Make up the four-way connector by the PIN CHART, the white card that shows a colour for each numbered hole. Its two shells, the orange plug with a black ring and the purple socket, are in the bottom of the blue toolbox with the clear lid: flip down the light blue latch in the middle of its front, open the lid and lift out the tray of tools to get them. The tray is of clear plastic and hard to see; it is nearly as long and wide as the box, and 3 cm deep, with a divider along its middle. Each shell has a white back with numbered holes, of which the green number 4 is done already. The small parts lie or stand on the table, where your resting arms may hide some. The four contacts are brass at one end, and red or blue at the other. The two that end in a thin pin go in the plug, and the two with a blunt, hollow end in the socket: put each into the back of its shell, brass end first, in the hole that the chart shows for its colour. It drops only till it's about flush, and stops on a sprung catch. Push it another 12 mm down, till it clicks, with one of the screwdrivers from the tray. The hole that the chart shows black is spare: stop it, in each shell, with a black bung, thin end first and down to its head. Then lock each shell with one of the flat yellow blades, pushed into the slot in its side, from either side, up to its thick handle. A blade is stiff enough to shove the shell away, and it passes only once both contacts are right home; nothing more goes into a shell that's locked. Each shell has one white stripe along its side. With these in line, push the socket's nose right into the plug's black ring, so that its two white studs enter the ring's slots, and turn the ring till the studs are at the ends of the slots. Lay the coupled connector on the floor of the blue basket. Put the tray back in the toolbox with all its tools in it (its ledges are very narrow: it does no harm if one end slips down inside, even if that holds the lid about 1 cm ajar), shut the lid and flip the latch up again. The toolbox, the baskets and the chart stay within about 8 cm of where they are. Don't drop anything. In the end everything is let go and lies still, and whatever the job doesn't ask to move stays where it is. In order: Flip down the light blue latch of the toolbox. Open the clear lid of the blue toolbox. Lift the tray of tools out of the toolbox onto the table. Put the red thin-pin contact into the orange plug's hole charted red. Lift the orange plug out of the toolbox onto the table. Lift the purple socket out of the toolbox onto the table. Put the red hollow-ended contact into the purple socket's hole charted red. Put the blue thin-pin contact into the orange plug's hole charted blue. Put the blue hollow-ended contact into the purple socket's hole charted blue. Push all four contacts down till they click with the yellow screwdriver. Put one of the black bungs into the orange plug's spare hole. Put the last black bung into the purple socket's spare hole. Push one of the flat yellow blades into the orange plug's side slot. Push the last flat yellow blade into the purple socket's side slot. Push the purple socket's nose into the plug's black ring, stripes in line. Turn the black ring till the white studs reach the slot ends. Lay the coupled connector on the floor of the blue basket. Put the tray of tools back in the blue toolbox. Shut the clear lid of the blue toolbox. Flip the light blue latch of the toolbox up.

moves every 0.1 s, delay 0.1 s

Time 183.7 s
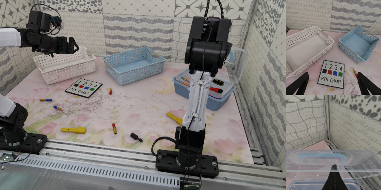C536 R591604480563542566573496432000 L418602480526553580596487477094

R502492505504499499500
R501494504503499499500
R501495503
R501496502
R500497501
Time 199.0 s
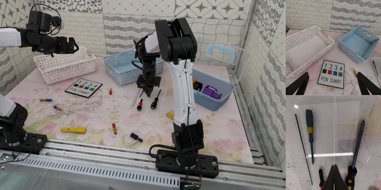C536 R508654461502600509598500480004 L418602480526553580596487477094

R503504502500500498512 L529528502496494503500
R498488500 L527533503497491504460
R495476499 L523532504498488504460
R496470500 L521530504499488503460
R498464501501497501500 L521529503500487503481
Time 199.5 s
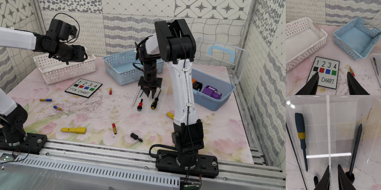C536 R510655462505600508598496480016 L433615478522560577597491480046

R501461501500494501500 L521529502501487503490
R503459501500492502500 L521527502502487503500
R511455503500489501540 L521526502502487502500
R517453503499485501540 L522524502503487502500
R519452503499483501540 L523521503504488501500
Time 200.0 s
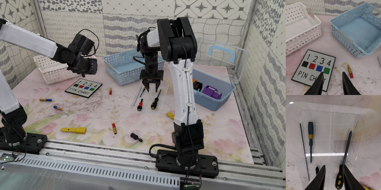C536 R512647465506600508599495488045 L443629476512564576599496488036

R521455503498481501525 L524521502505488501500
R521459502498479501516 L523523501505488501500
R520463501497478502500 L522524500505488501500
R522472502496478502500 L521526499505489502500
R523480503495477502500 L521527498505489502500
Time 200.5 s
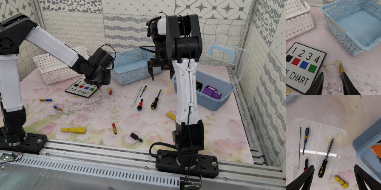C536 R525633471507599509599493510080 L455642474502563577600500497036

R523488504494478502500 L520527498505489502500
R526494505494476502500 L511517499505491502500
R528496506494475503500 L501507501505493501500
R522495504495477504500 L494499503504494501500
R523496505495476504500 L494498503503495502500
